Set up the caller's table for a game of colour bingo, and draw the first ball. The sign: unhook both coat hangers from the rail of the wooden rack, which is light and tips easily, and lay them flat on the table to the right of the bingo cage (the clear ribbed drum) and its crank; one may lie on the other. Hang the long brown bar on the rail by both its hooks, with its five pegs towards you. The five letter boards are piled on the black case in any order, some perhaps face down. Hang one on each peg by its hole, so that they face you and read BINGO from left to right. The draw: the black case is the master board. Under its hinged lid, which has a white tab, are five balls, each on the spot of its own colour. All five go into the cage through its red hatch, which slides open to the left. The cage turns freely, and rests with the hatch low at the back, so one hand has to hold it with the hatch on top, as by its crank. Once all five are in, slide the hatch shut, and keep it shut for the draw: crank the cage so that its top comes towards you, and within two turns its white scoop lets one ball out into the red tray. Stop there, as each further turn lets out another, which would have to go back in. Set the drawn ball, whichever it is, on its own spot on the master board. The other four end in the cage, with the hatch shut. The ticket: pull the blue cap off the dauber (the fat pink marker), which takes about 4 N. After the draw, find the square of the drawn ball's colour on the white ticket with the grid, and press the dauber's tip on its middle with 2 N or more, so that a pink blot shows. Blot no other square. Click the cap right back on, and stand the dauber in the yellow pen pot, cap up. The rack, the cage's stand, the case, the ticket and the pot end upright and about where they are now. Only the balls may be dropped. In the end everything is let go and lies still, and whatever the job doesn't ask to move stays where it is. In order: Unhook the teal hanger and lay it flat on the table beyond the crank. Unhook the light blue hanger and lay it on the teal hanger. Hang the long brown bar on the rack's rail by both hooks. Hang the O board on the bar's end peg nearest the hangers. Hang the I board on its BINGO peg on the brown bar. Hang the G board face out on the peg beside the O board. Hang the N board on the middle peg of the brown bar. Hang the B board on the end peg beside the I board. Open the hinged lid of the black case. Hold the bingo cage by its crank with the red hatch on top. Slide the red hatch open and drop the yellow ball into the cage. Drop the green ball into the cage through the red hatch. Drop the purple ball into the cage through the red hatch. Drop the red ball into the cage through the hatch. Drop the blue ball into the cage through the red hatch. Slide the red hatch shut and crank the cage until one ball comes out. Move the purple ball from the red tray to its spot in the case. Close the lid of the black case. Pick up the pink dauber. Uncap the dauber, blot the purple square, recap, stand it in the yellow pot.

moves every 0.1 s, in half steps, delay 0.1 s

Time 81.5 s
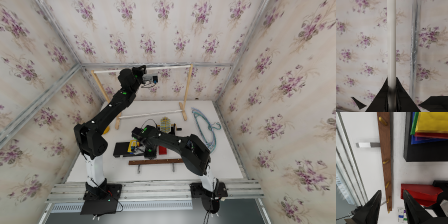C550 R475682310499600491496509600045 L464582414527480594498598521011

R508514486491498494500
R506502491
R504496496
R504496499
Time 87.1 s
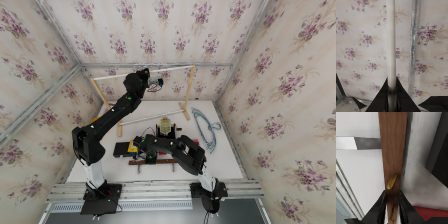C550 R475698305501599487495513599024 L468582405516481597494598520011

L503504503
L503504503
L503504503
L503504503
L503504503
L503504503
L503504503
L503504503
L503504503
L503504503
L503504503
L503504503
L503504503
L503504503
L503504503
L503504503500500500540
L501504501500500500540
L501506501499500501529
L500520506493498504500
L500526506492498506500
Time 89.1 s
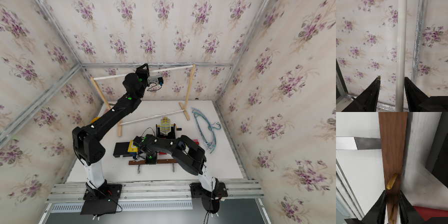C550 R475698305501599487495513599024 L468579404516476596498597525049

L500526506492498506500
L496528487492498506500
L494532466492498506500
L488524446494498503500
L483484425
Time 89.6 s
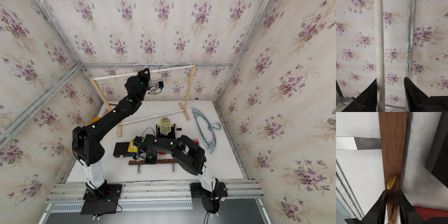C550 R475698305501599487495513599024 L469587404517482597495598520050

L482484413
L479486407506496497500
L473488401506496497500
L476474424507496496500
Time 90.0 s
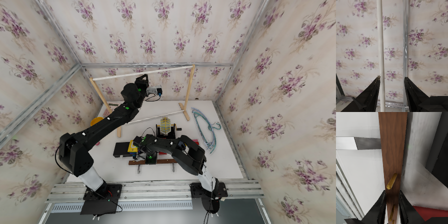C550 R475698305501599487495513599024 L467591392518485597494598517050

R497488500 L466468426507492487500
R497474500 L457474424504490479500
R497470500 L458486431500490480500
R499442501 L450490434495488470500
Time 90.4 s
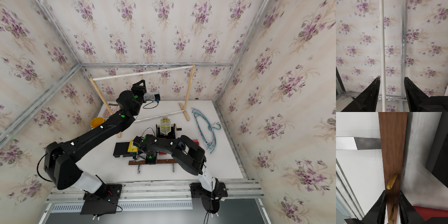C550 R475697305501599487495513599024 L464592382516486598496599515050

R500416503 L440494439491484461500
R501422501 L451500453491486469500
R506408503499502504490 L447508454487486465506
R511396503500506506490 L444516454482484461506
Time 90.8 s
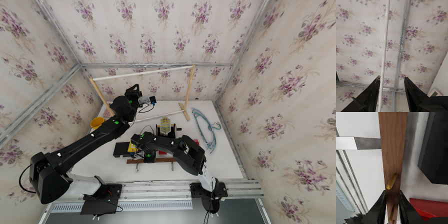C550 R474692305501599487495513599024 L457592374509488599510599512051

R510402504500506508490 L453520460483488469500
R506394511500512517490 L448520455481486465500
R506394520500520523490 L443524453480486461500
R507394530498528528490 L434538444474484455506
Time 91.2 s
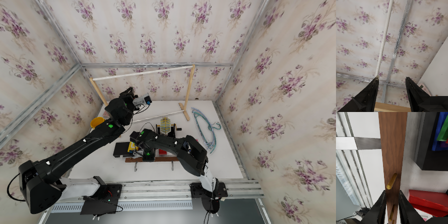C550 R473685305500599486497514599024 L451595370503494600523597505056

R503392537498534534490 L430540440472482451506
R501394540498538540490 L427542440471480449506
R498400540498540542490 L426546442470480451500
R496408538498540545490 L426554442468480452505
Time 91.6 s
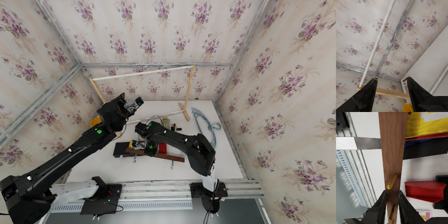C550 R475675310487598484511517598024 L443599362497505600545589496062

R495414537498540545490 L421558443467478451500
R492414540498542545490 L423558442467480451505
R489412543499542547490 L427558440467482451500
R486408545499542550490 L431558439467484451500
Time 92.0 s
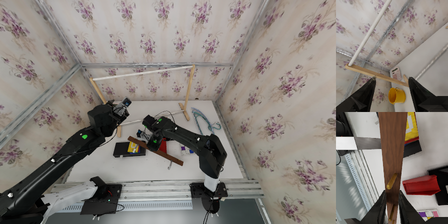C550 R475667315467593487531524592024 L430606353490522597568573490068

R486408545501542551490 L435560437467484451500
R487404548502542552490 L438560437467486451506
R487402548502542552490 L443560436467488451506
R485398550505544552490 L445558436467488451506
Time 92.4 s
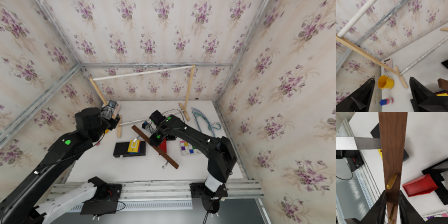C550 R475662320452587493544532584024 L420612346489536593583555488072

R485396553505544552490 L450560434467490451500
R485394553506544554490 L452560434465492450500
R487392557506544554490 L455558434465492450500
R488388558508544555490 L462556433467494448505
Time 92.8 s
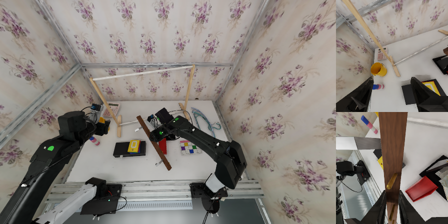C550 R474655325437578503556542571024 L408619338491550586595531492077

R490384560511544555490 L468554433470498448505
R490382560511544555490 L491536449478504462500
R491378561513546555490 L514520466487510476500
R495376565513548555490 L532508481494516489500
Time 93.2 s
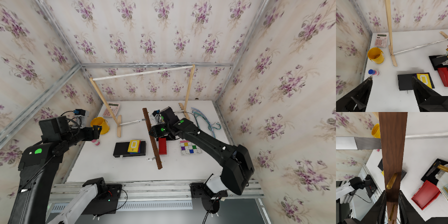C550 R473649332426565517562556554024 L397627330495564576600506501081

R501374568515550554490 L522500486500512494500
R505370569516550555490 L514496488501508499500
R505366569518552553490 L510496490500506500500
R508364569518552553490 L506498491
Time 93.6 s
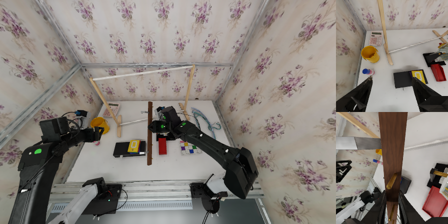C550 R471642338422554532562568538024 L400628329502566575600501497081

R509360568519554555490 L504498496
R514360563519554555490 L503496497
R516360561519554555490 L501496499
R515356556519554555490 L500496500
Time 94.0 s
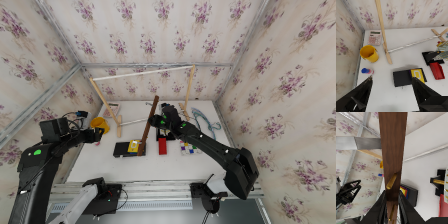C550 R470636347424543549559578522024 L401628328503566575600501495081

R518354556519554555490 L499496501
R519354558518554556490
R519352561519556558490 L497496500
R516364549520544548490 L497496500
